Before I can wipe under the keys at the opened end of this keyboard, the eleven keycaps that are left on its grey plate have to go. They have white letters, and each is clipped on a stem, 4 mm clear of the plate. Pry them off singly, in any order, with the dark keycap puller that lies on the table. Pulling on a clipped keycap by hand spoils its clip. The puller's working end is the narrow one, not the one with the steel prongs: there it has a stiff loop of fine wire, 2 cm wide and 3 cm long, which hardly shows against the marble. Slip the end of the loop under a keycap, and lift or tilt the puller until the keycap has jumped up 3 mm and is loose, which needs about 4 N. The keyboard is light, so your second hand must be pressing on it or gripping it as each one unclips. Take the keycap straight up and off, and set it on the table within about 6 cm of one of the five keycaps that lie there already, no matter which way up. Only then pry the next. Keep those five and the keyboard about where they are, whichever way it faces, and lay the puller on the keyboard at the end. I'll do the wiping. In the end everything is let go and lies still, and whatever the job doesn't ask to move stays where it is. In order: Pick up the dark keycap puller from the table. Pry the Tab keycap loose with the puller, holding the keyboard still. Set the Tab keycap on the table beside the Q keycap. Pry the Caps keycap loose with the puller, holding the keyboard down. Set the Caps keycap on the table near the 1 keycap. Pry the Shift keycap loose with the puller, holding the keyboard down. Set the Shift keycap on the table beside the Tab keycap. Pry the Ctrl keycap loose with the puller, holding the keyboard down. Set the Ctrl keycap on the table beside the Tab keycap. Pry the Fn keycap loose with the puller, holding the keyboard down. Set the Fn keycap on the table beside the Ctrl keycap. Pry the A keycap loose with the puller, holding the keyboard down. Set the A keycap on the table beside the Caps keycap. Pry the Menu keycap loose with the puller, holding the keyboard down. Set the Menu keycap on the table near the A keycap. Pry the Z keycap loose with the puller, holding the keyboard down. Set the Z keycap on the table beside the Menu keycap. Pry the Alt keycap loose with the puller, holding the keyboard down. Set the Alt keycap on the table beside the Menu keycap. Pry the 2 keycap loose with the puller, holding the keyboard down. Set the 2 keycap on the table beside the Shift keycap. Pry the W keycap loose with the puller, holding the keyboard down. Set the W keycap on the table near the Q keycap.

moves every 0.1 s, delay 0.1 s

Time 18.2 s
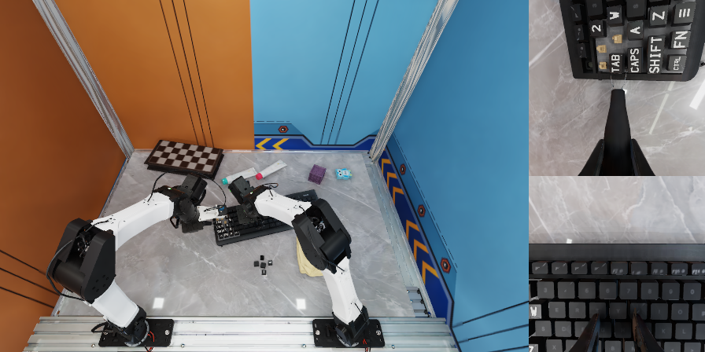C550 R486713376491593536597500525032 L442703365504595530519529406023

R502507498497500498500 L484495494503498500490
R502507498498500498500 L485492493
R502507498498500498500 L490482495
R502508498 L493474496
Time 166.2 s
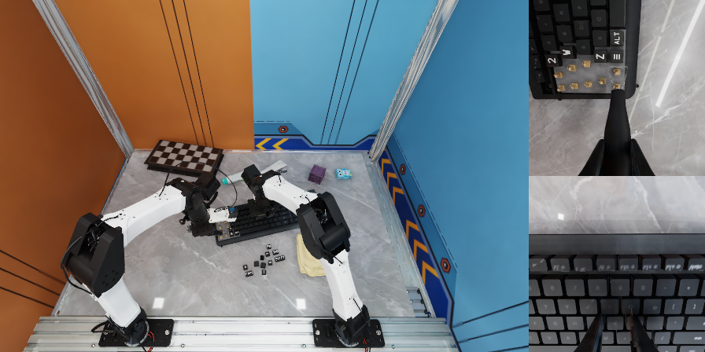C550 R497713378497599516597499525026 L453700355511599504525502403023

R501507500
R501507500
R501507500
R501507500
R501507501
R501507500
R500507500 L500502500499500501490
R500508500 L500505499498500501490
R500508500 L500507500
R500508500 L500506500498500501490
R500508500 L500505501
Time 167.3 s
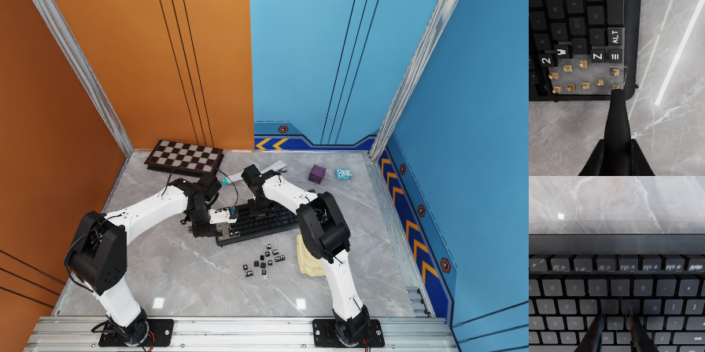C550 R497713378497599516597499525026 L453702355510600502524500403023

R500508500 L500505501
R500508500 L501505502499500500490
R500508500 L501505502
R500508500 L501504501
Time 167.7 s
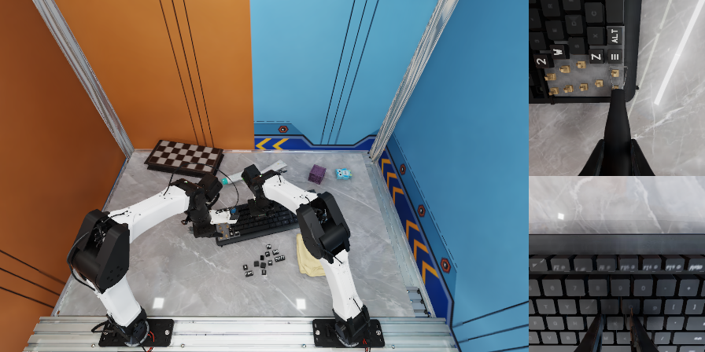C550 R497713378497599516597499525026 L453704355509600501524499403023

R500508500 L502502502
R500508500 L504502502500501500490
R500508500 L505502502501502499490
R500508500 L506502503
R500508500 L506502503
R500508500 L504502505495501498490
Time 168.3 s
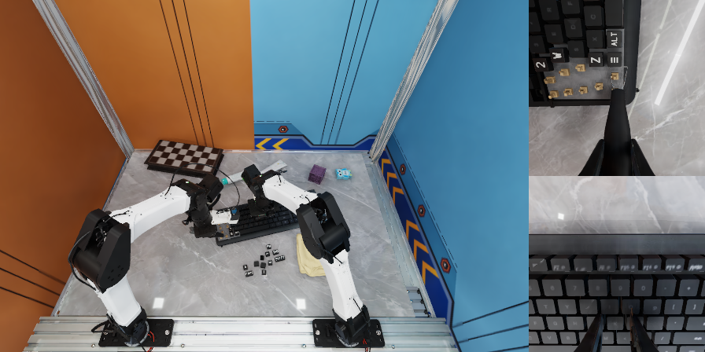C550 R497713378497599516597499525026 L454704355509600502524500403023

R500508500 L503502508489501496490
R500508500 L502502510483501495490
R500508500 L500503508479501493490
R500508500 L500504508478502492490
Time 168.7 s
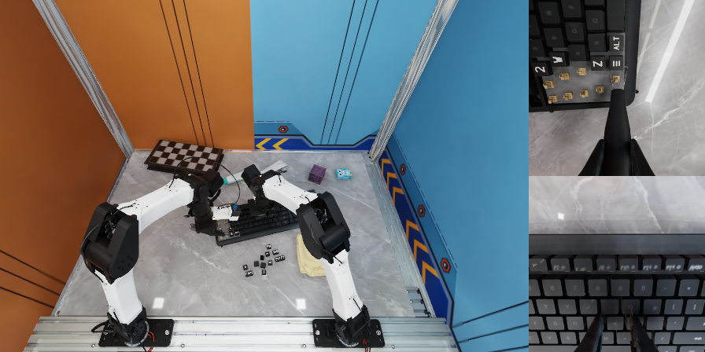C550 R497713378497599516597499525026 L454703357512599488524485404023

R500508500 L500505508478502492490
R500508500 L494503503484502494490
R500508500 L488502498491502496490
R500508500 L487499496496502497490
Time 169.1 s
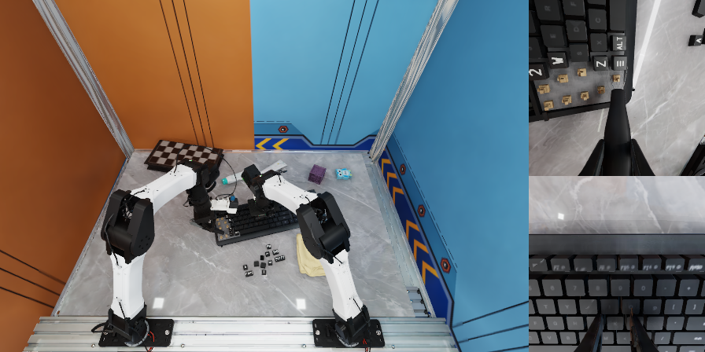C550 R497713378497599516597499525026 L453704359518594471523467408023

R500508500 L487496495
R500508500 L491485495
R500508500 L495475495
R499493502502500501500 L490470490503501502490
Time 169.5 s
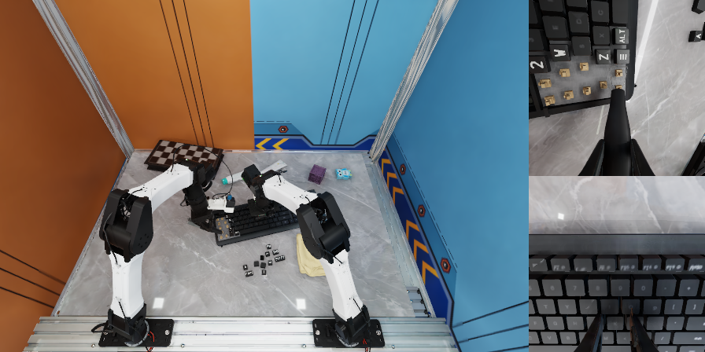C550 R497713378497599516597499525026 L451703359519593470522466409023

R497478504506500503500 L483468486508501502490
R496464506509500505500 L475469478511501503490
R495461507509500506500 L479472484510500502490
R487458500508500505500 L475479485513500502490
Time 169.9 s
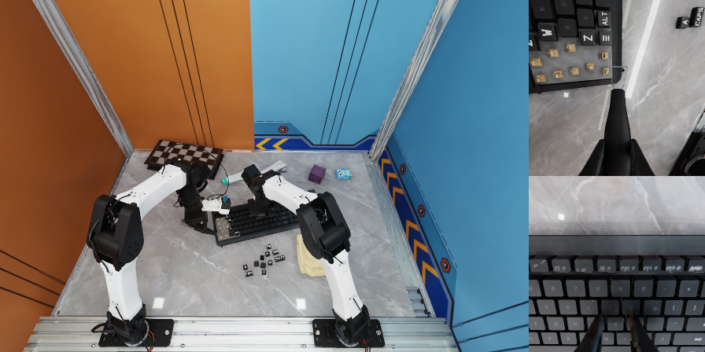C550 R497712378496598517597499525026 L447695354516596476522473406023

R479456492506500503500 L470488482515500503490
R472456486504500502500 L464492474516500504490
R464460480503501502500 L466489478519500503490
R462469474502502501500 L469490483520501503490
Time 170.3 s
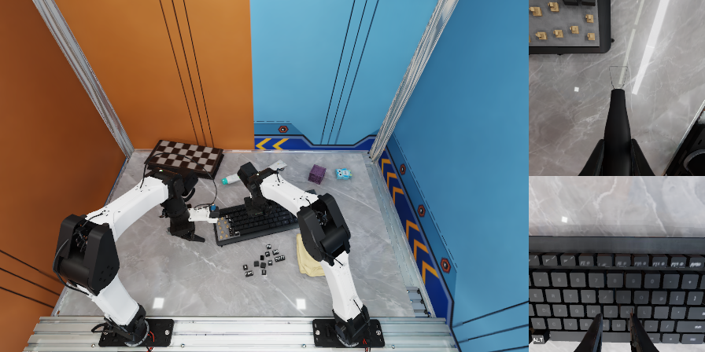C550 R490705376494598520596501528026 L437694345512598488525485404023

R468480472500503499500 L473494486518501503490
R470489473499504498500 L482496494512502502490
R472495476499505497500 L491496502508502501490
R475497479499505497500 L496496507505502500490
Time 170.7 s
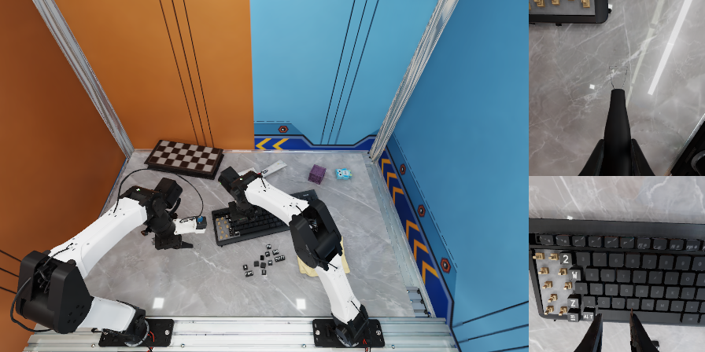C550 R479705368494598518596500529026 L431693340510599500525498403023

R481495482500504498500 L497497504504501500490
R486494487501504499500 L497497502
R491494491501504499500 L497497501
R492495494501504499500 L498496501
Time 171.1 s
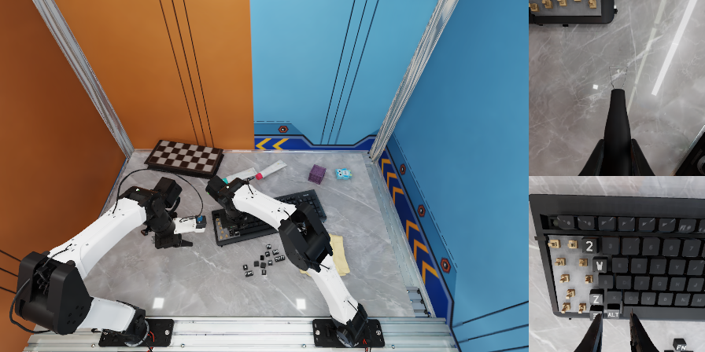C550 R474708363497599515596499528026 L430693341510600502524500403023

R492495495502503499500 L499496501
R492494495502503500500 L500498500
R492492495502502500500
R491492496503502500500
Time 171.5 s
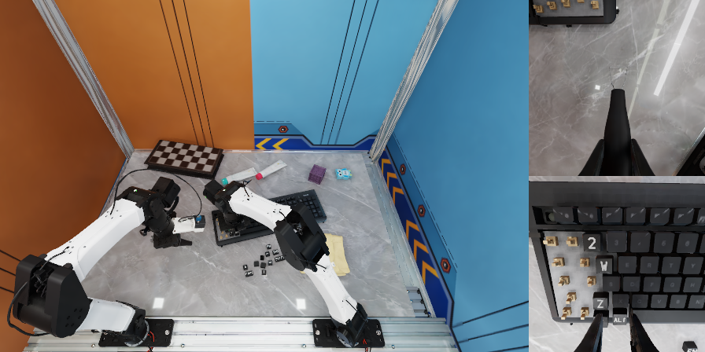C550 R472711362498599513596498526026 L430692342510599504524501403023

R491493496503502501500
R491492497503502501500
R492492497
R494492497
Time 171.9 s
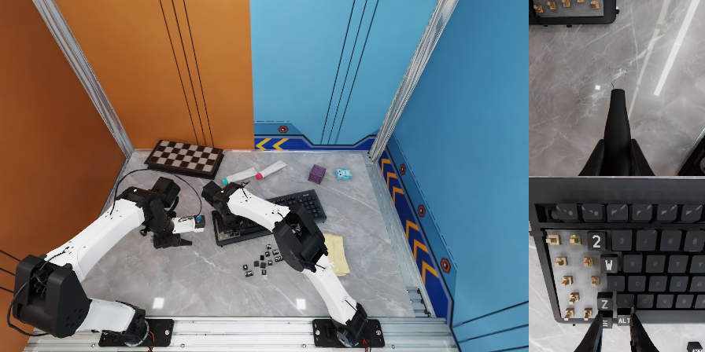C550 R472711361499599514597498526026 L430692342510599504524501403023

R494492497
R494492498
R494492498
R496493499
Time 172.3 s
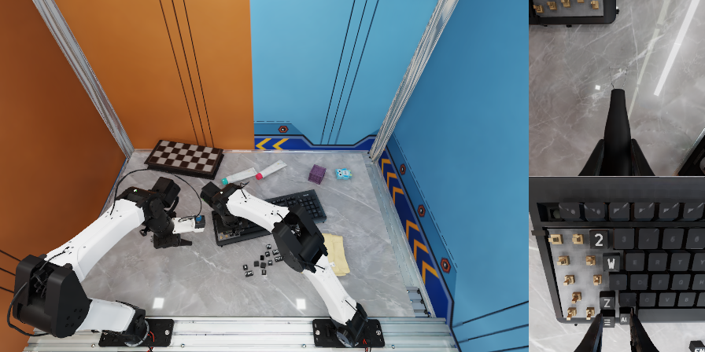C550 R470711360499599515597497525026 L430692342510599504524501403023

R499493502
R501494503
R502495503
R502496502
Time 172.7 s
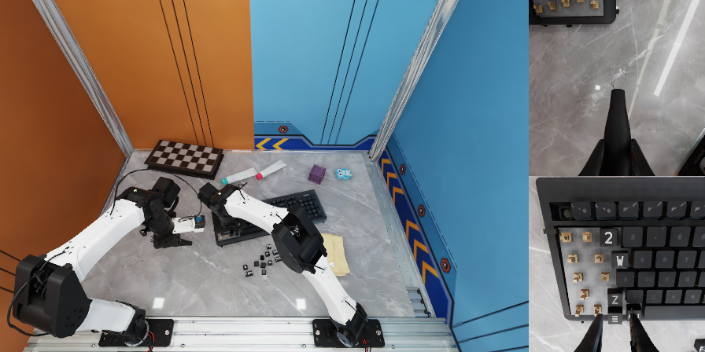C550 R469710360498599516597498525026 L430692342510599504524501403023

R503497501
R502497500
R502497500
R501497500
R501497500
R500497500
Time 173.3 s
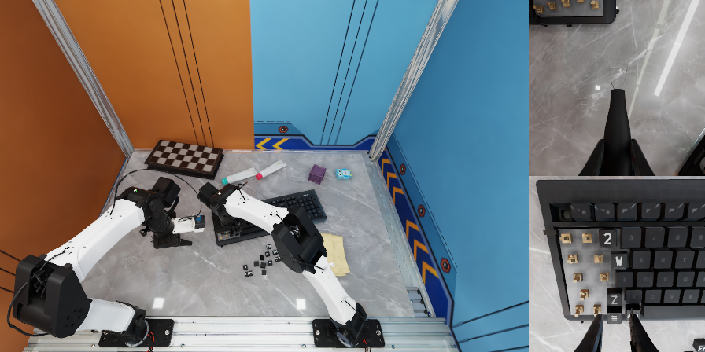C550 R470710360499599516597497525026 L430692342510599504524501403023

R500497500
R499497500
R499497500
R499498500
R500497500
R499500499
R498503498500499500500
R498505499
R499507500499500499500
R499508500
R499510500
R499510500
R499510500
R500510500
R499510500
R499510500
R499510500
R499510500
R499509500
R499506500
hold
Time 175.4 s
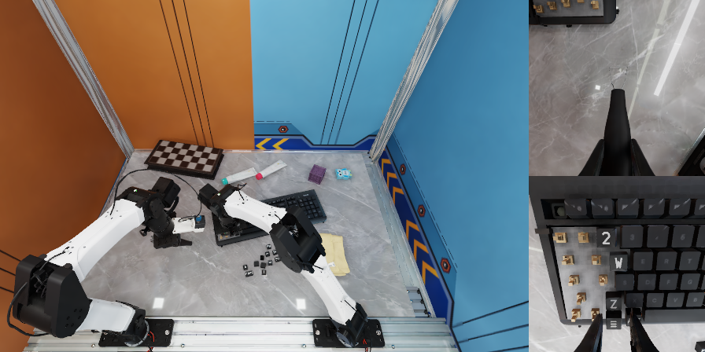C550 R470712360500599515597497525026 L430692342510599504524501403023

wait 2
R499498500500499500495
R499495500500499501495
R500495500500500501494
R501495499500500501494
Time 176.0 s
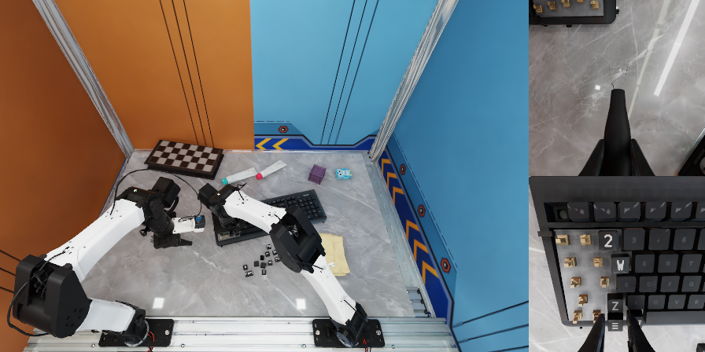C550 R469712360499599515597497525021 L430692342510599504524501403023

R500492499501500501494
R500489499501500502494
R500484499502500502494
R500478500502500503495
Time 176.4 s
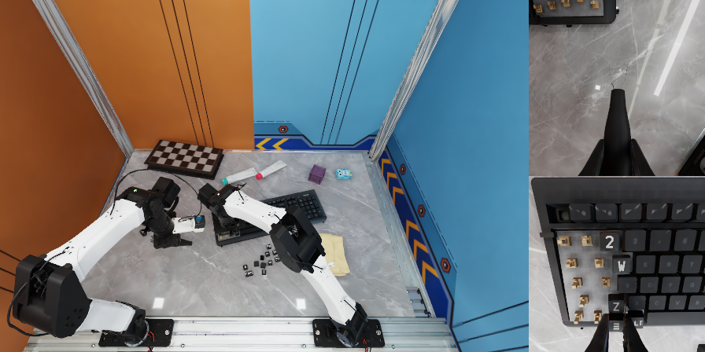C550 R469712361499599515597497525014 L430692342510599504524501403023

R501471499503500504495
R501465499504500505495
R501465499504500505507
R501468499503500505500
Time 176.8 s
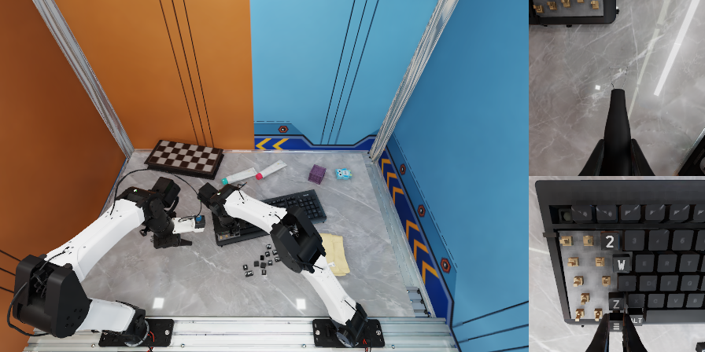C550 R469710361498599516597498525014 L430692342510599504524501403023

R500473499503500504500
R500474499503499504500
R500474499503500504500
R500474499503500504500
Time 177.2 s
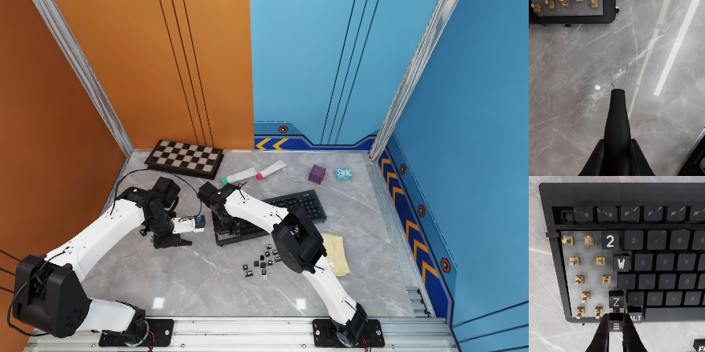C550 R469709361498599516597498525014 L430692342510599504524501403023

R500475499503500504500
R500479500502500503500
R500487500
R500497500
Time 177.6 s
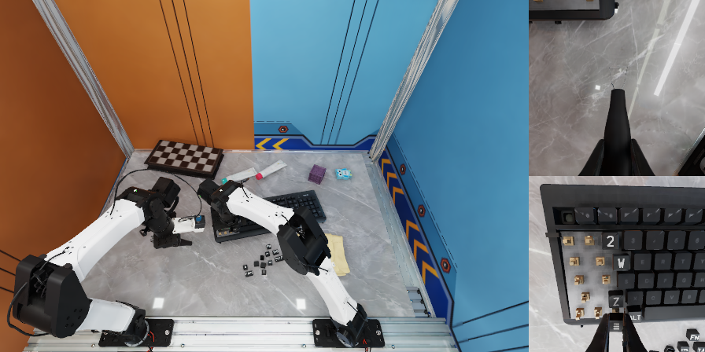C550 R469703360495598519597500525014 L430692342510599504524501403023

R500502500
R499502500
R499502501
R499502501
R499502501
R499502501
R499502501
R499502501
R499502501
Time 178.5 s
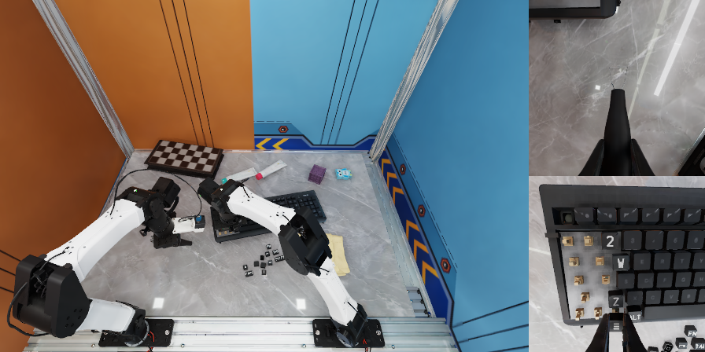C550 R469702360495598518597500525014 L430692342510599504524501403023

R499502501
R499502501
R499503501
R500504500
R500504500
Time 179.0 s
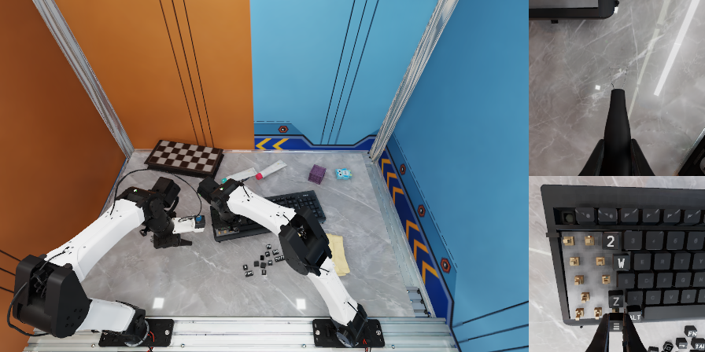C550 R469702360494598519597501525014 L430692342510599504524501403023

R500504500
R502510499499500498500
R502515499498500497500
R503513499
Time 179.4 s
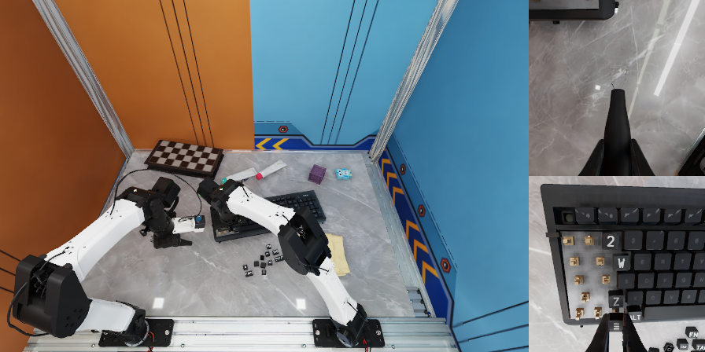C550 R469703360495598518597500525014 L430692342510599504524501403023

R503515499498500497500
R503513499
R503512500
R503513499499500498500
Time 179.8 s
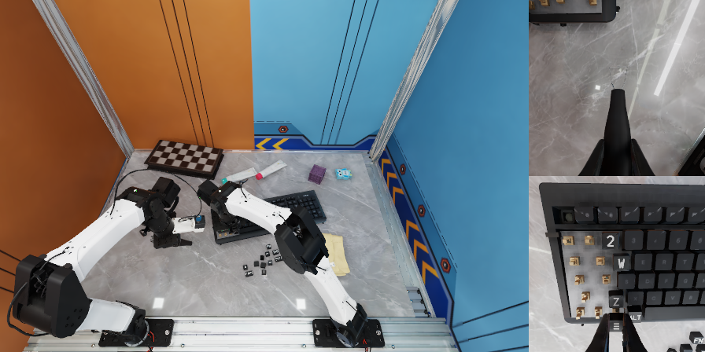C550 R469706360496599517597499525014 L430692342510599504524501403023

R503515499498500497500
R503516499498500497500
R504515498498500497500
R504514498498500497500
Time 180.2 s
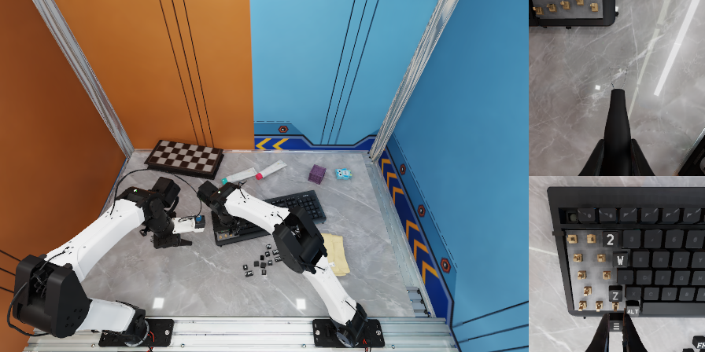C550 R469708361497599516597499525014 L430692342510599504524501403023

R504514498498500497500
R504514498498500497500
R504513498498500497500
R504511498498500497500
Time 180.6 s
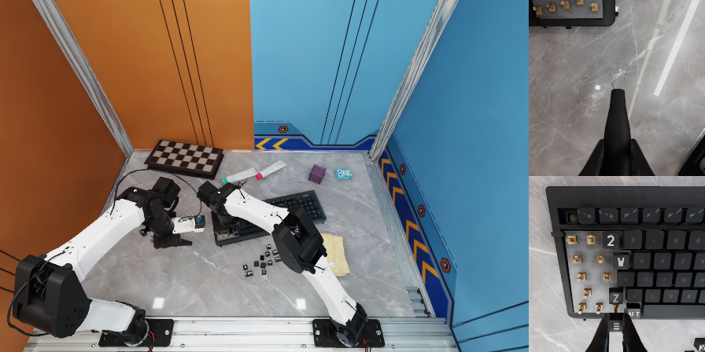C550 R468709361497599516597499525014 L430692342510599504524501403023

R505511498498500497500
R505511498498500497500
R505510497498500497500
R505507497
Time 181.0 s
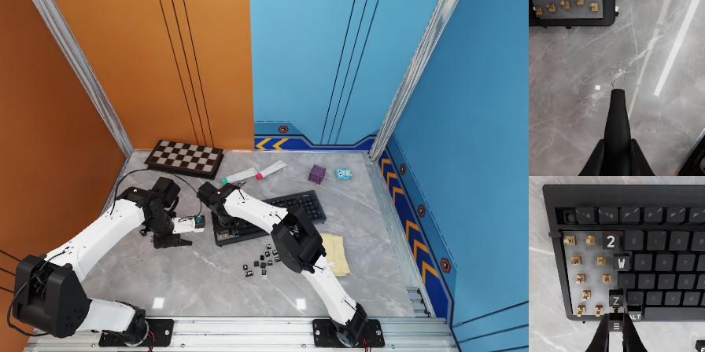C550 R468710361498599515597498525014 L430692342510599504524501403023

R504505498
R504503498
R504503498
R503503498
R503503498
R503503498
R503503498
R503503498
R503502498
R503502498
R502502498
R502502498
R502502498
R502502499
R502502499
R502502499
R501502499
R501502499
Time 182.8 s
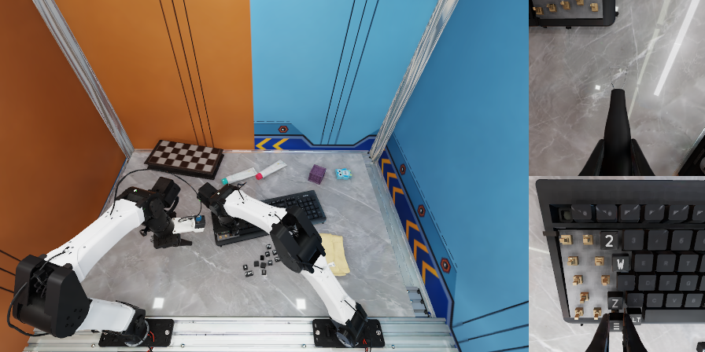C550 R469711361498599515597498525014 L430692342510599504524501403023

R502502499
R502502499
R502502499
R501502499
R501494500501500501500
R500486500502500502500
R500477500503500504500
R499468501504500505500
R511466492503500504500
R519463484503500504500
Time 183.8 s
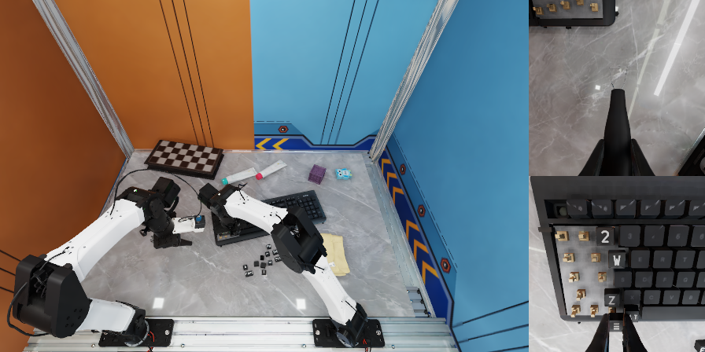C550 R470711360498599515597498525014 L430692342510599504524501403023

R518464485503500504500
R516469487504500506500
R515476488505500507500
R517483485504500507500
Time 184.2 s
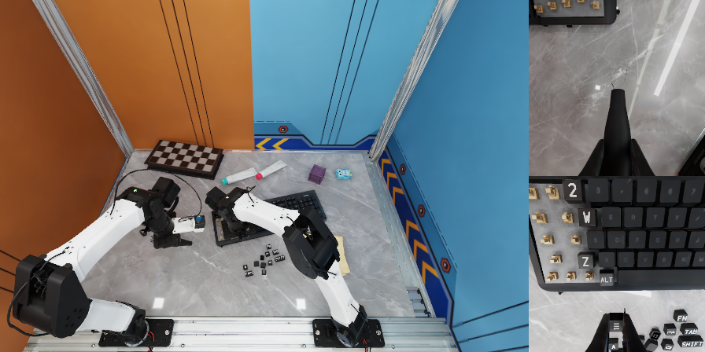C550 R481708350503599512597494525014 L430692342510599504524501403023

R514487487505500508500
R508489492506500509500
R505492494506500509500
R498489499507500510500
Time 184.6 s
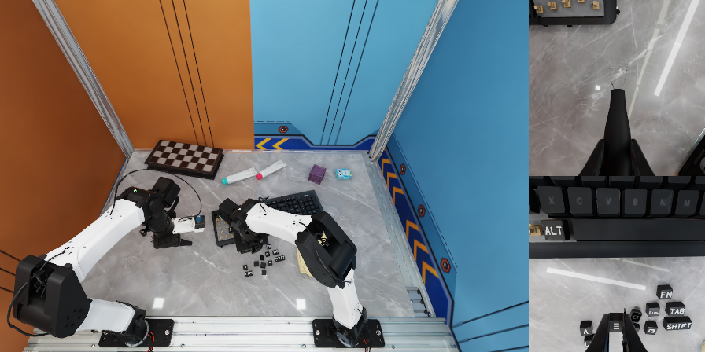C550 R491712342506599509596492525014 L430692342510599504524501403023

R492491504507500510500
R488491508507500510500
R487492509507500510500
R488492509506500509500
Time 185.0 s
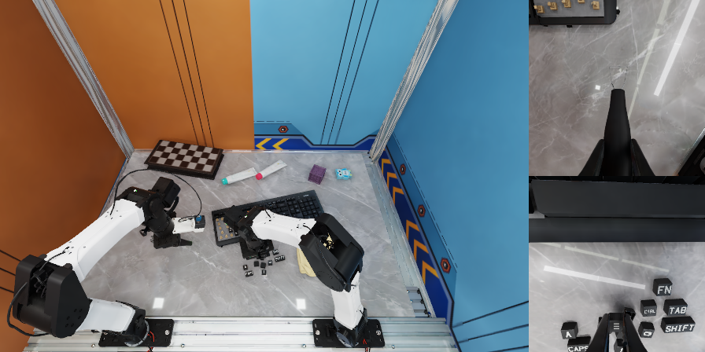C550 R494715340505599510596493525014 L430692342510599504524501403023

R488491509506500509500
R488491509505500508500
R487494508505500508500
R487497508504500507500
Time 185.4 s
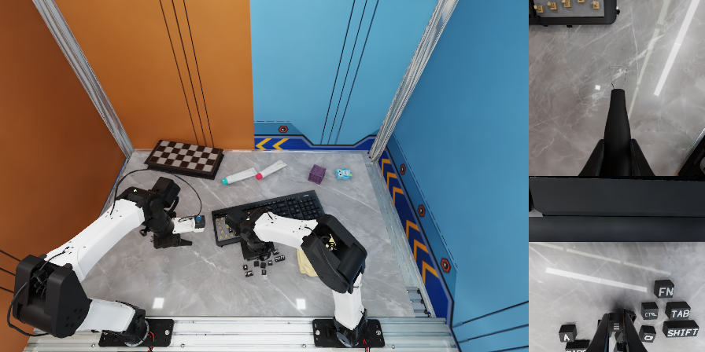C550 R494715340503599512597494525014 L430692342510599504524501403023

R488500508504500507500
R488501508504500506500
R488501508504500506500
R488501508503500506500
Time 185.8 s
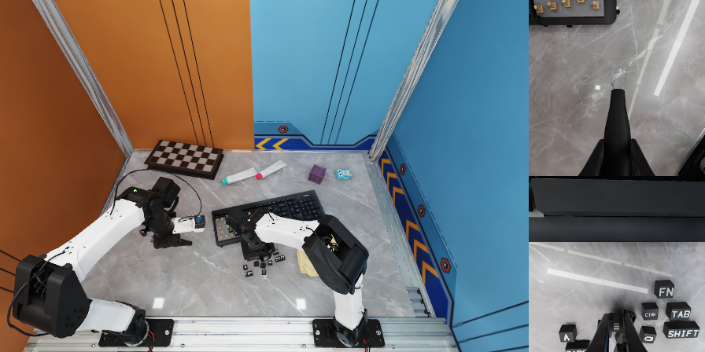C550 R494715340502599513597495525014 L430692342510599504524501403023

R488501509503500506500
R487501508503500505500
R488501508503500505500
R488501508503500505500
R488501509503500505500
R488501508503500505500
R488501508503500505500
R488501508503500505500
R488501508503500505500
R488501508503500505500
R488501508503500505500
R494497504501500503500
R500493500500500500500
R500487500
R499481500
R495481504501500502500
R490481507503500504500
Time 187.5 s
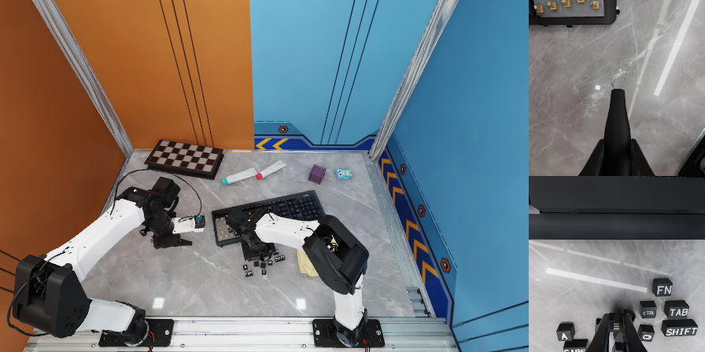C550 R495715339504599511596493525014 L430692342510599504524501403023

R483481513505500508500
R478482516506500510500
R479486516506500510500
R480489515506500509500
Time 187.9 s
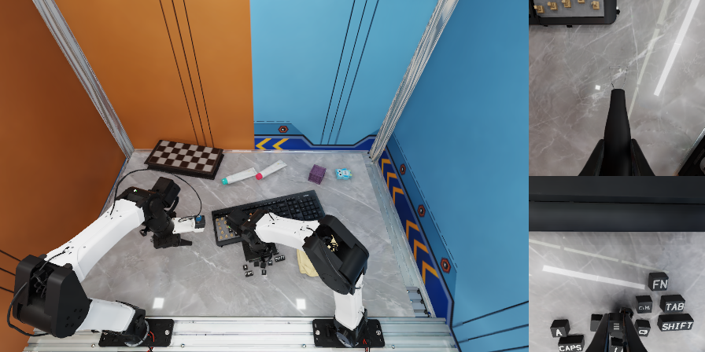C550 R495715339504599511596493525014 L430692342510599504524501403023

R481491513505500508500
R483494512504500508500
R485497510504500507500
R487497509503500506500
